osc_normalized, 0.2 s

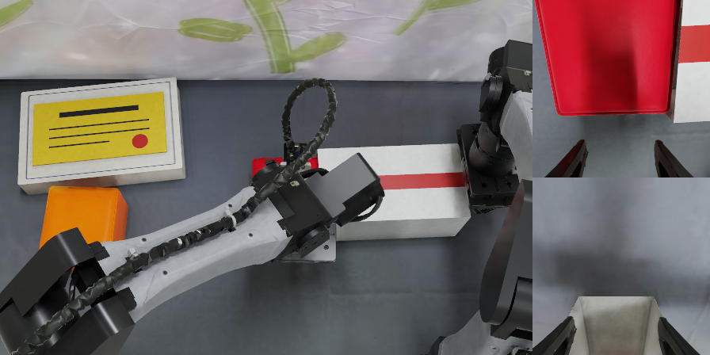R 285 -318 73, -1 -8 -100, -100 0 1, 74. L 207 -53 92, 22 -3 -98, -6 -100 2, 61. Camera -61 -6 954, 39 -2 -92, -4 -100 0

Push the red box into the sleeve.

[0.000, 0.000, 0.000, 0.000, 0.000, 0.000, -0.60, 0.001, 0.001, -0.061, -0.003, -0.004, -0.008, -0.28]
